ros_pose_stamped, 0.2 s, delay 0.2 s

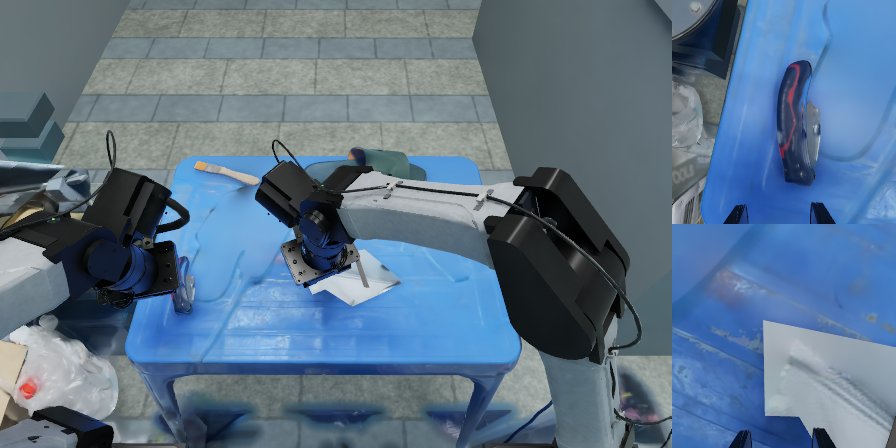R 291 32 56, 23 12 -97, 44 -90 -1, 31. L 244 265 107, 40 10 -91, 24 -97 -1, 32. Camera -85 -1 692, 59 0 -81, 0 -100 0
right_pose: {position: {x: 0.2907, y: 0.0321, z: 0.0559}, orientation: {x: -0.966, y: -0.224, z: -0.128, w: 0.034}}
right_gripper: {position: 0.0310}
left_pose: {position: {x: 0.2445, y: 0.2651, z: 0.1074}, orientation: {x: -0.971, y: -0.117, z: -0.208, w: 0.028}}
left_gripper: {position: 0.0317}

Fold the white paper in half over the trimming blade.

right_pose: {position: {x: 0.2942, y: 0.0399, z: 0.0261}, orientation: {x: -0.967, y: -0.226, z: -0.114, w: 0.024}}
right_gripper: {position: 0.0316}
left_pose: {position: {x: 0.2446, y: 0.2652, z: 0.1073}, orientation: {x: -0.971, y: -0.116, z: -0.208, w: 0.029}}
